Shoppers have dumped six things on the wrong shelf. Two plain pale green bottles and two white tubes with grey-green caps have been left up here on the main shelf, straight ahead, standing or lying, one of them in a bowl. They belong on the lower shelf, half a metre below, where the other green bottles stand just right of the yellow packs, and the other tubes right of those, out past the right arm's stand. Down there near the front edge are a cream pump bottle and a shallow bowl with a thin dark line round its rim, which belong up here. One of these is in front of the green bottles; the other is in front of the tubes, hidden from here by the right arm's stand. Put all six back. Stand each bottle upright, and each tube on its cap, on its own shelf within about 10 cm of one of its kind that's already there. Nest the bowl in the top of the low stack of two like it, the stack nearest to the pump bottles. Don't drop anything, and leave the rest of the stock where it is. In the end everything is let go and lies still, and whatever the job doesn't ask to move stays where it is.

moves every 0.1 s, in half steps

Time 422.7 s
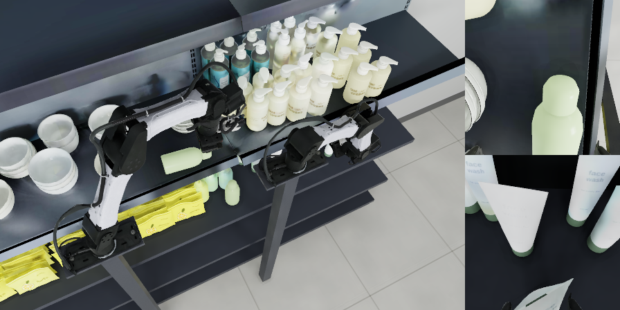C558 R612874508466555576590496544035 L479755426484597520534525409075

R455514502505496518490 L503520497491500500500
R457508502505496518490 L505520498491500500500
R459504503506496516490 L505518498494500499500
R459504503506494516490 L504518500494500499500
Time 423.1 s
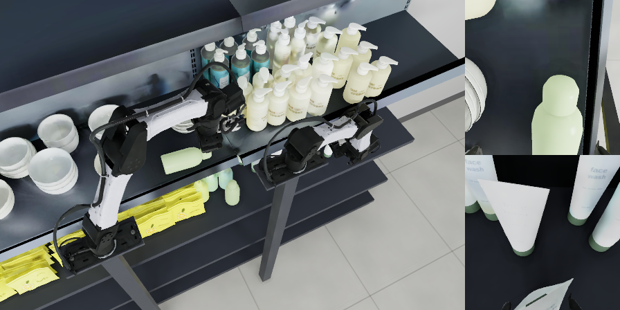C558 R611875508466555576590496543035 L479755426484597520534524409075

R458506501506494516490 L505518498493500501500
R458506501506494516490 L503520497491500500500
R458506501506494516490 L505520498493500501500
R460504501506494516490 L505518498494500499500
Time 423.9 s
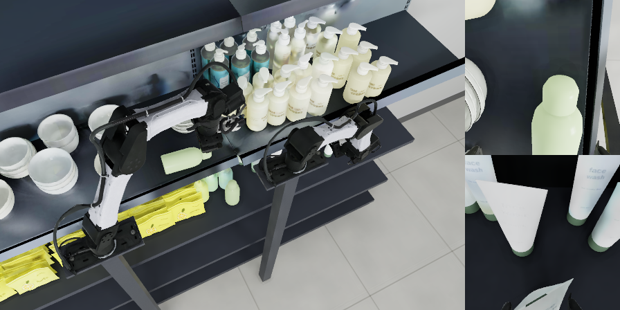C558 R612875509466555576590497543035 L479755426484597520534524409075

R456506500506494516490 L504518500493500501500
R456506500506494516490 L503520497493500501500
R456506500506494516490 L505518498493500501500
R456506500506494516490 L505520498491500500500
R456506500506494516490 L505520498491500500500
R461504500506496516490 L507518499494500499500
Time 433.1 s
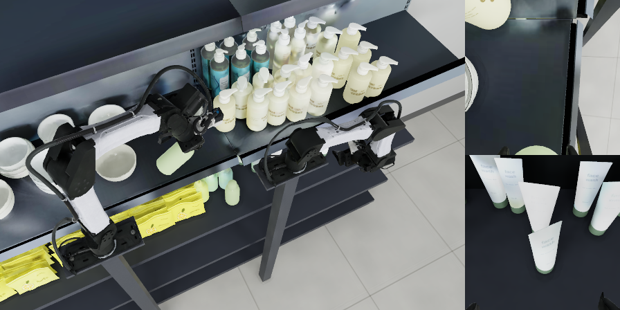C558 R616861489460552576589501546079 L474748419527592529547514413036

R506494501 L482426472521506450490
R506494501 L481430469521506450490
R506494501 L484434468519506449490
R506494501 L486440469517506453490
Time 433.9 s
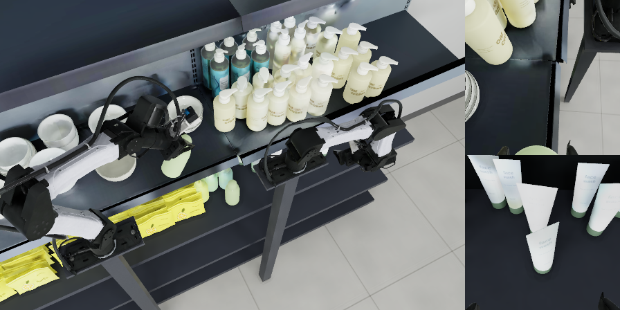C558 R616860490461552576589500546079 L471737412558571539549507413036

L496476500507502490490
L496474500509500491490
L495476502509500491490
L495476502509500491490
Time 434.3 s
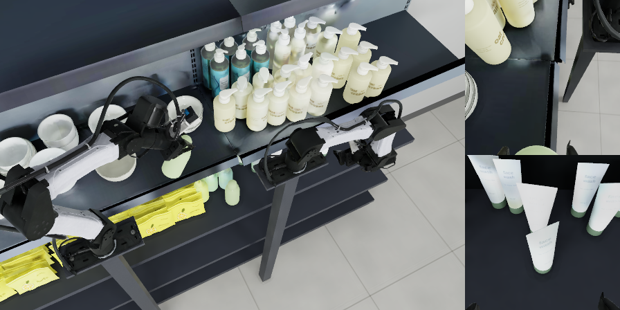C558 R616860490461552576589500546079 L471737412559571538549506413036

L497474501509500491490
L497474503509500491490
L497472503510500492490
L497472503510502492490
L495474502510502492490
L497472503510502492490
L497472503510502492490
L497472503510502492490
L497474503510502492490
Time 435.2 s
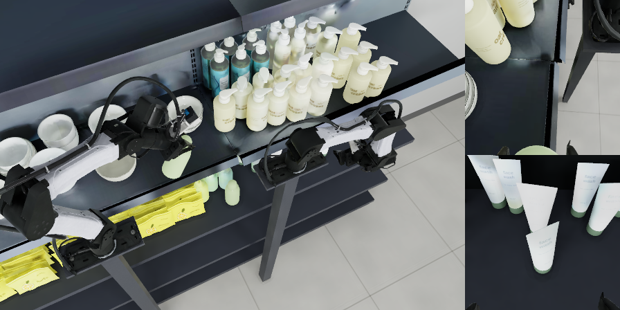C558 R616860490461552576589500546079 L471737412559571538549506413036

L497472503510502492490
L496478500507500494490
L496482500506500496490
L496484500506500496490
L496484500506502496490
L496484500506502496490
L496484500506500496490
L496484500506500496490
L496484500506500496490
L506482501508498493490
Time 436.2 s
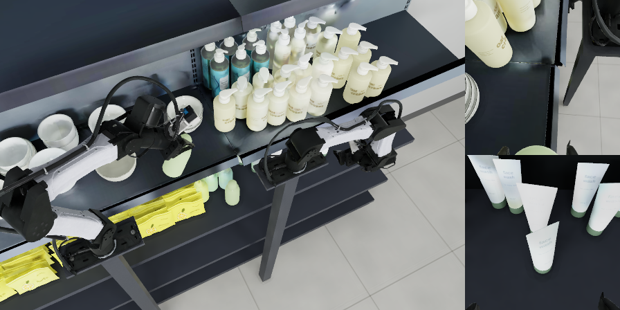C558 R616860490461552576589500546079 L471736412560570539549506413036

L516480499508494488490
L544482496508484482490
L565490488506476477490
L548496491502476481490
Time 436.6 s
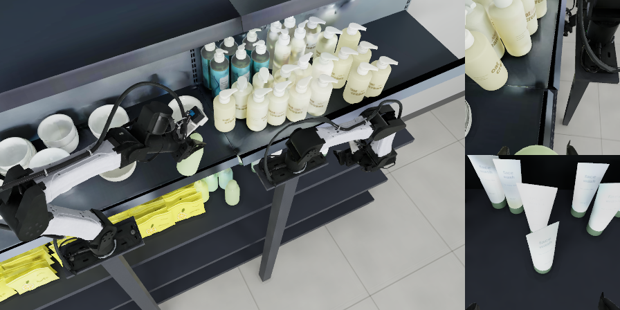C558 R616860490461552576589500546079 L480732410567560545552505415036

L539518496498468481490
L544534500499462482490
L549554498499458484490
L544566500498454486490
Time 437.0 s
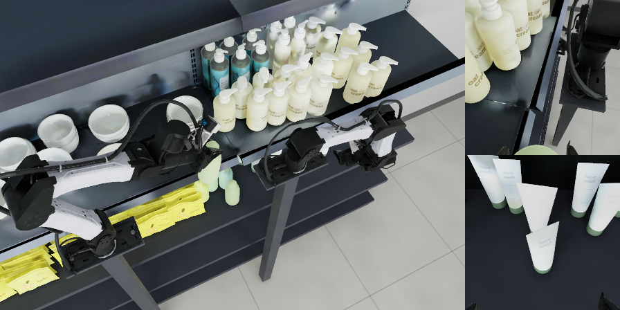C558 R616860490461552576589500546079 L490735407568552551560500420036

L526574514500450491490
L517578521503450493490
L505580527506450496490
L502582525507452499490
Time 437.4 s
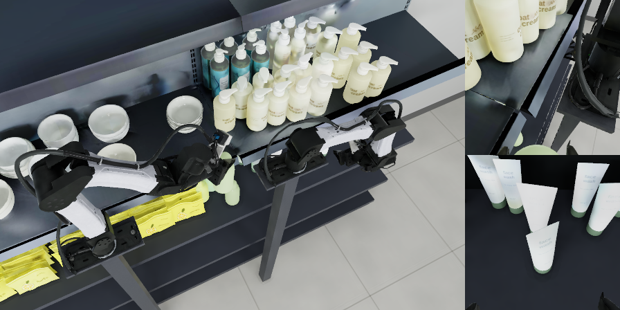C558 R616860490461552576589500546079 L499750407559548564575496434036

L495582524508452502490
L492580523509454500490
L488580521509456500490
L486578520511458501490
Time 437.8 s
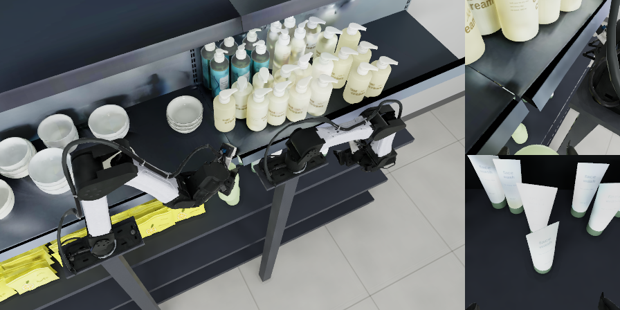C558 R616860490461552576589500546079 L501764408549548573584498446036

L486576520511460501490
L493568521512462499490
L500560524513464495490
L504556524515466491490
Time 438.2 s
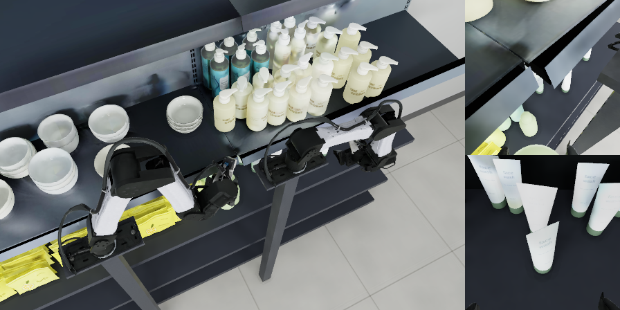C558 R616860490461552576589500546079 L500783409535548580591501459036

L503558521514468493490
L497562521513468495490
L496564523513468495490
L495564524514468493490
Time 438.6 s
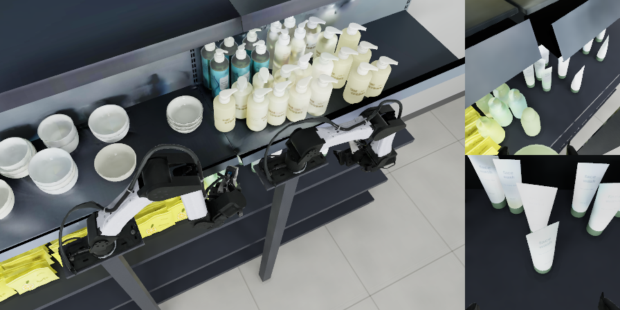C558 R616860490461552576589500546079 L501797411526547585595502470036

L492564527516470494490
L490562526515470496490
L485564528514472498490
L482564529516470499490
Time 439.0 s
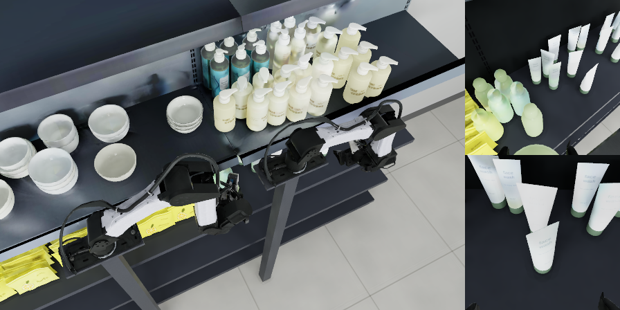C558 R616860490461552576589500546079 L502811413518545588598501479036

L479566532516470499490
L475566535516470499490
L470564537515472500490
L462564544514470502490
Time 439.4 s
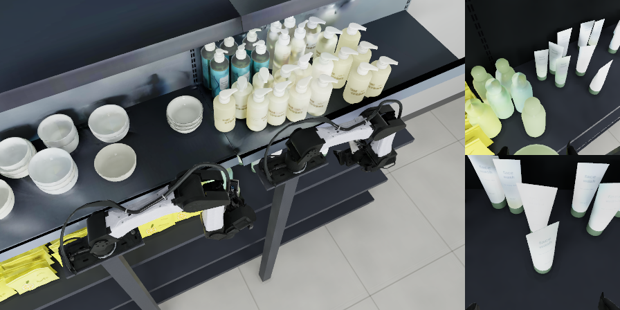C558 R616860490461552576589500546079 L502825416512543590599500487036

L457562551514470502490
L457560555513470501490
L455556556513472501490
L455554559510472502490
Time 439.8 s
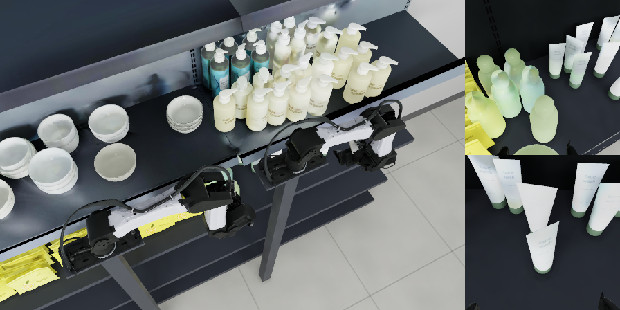C558 R616860490461552576589500546079 L498838424503542591600499497036

L453552560510474502490
L453552560510474502490
L451554559510476502490
L452556557507478503490
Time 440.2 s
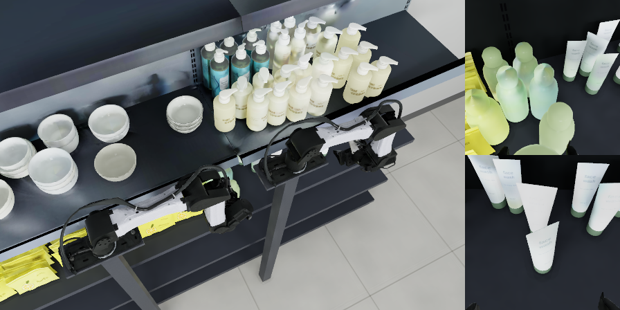C558 R616860490461552576589500546079 L494847432496542591600498505036

L451560554506480505490
L454562552504482506490
L461562542504486506490
L468556532504490506490
